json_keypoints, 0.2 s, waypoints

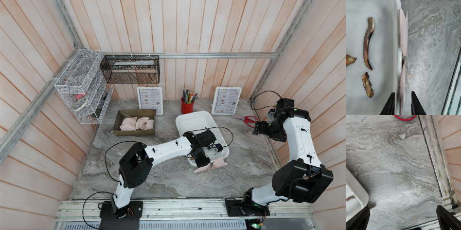R 294 -415 199, 24 -9 -97, -36 -93 0, 94. L 199 -110 94, -2 -38 -93, -96 -24 12, 22. Camera -110 52 879, 63 0 -78, -1 -100 -1
{"right": {"points": [265.6, -404.6, 315.0, 314.1, -361.9, 199.0, 273.6, -468.5, 198.8]}, "left": {"points": [201.5, -64.7, 205.0, 178.2, -115.2, 96.6, 219.0, -104.9, 91.3]}}

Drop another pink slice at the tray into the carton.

{"right": {"points": [266.6, -404.7, 315.6, 314.8, -361.9, 199.3, 274.1, -468.8, 199.4]}, "left": {"points": [200.8, -64.6, 205.1, 180.4, -114.7, 96.2, 217.5, -104.9, 91.6]}}
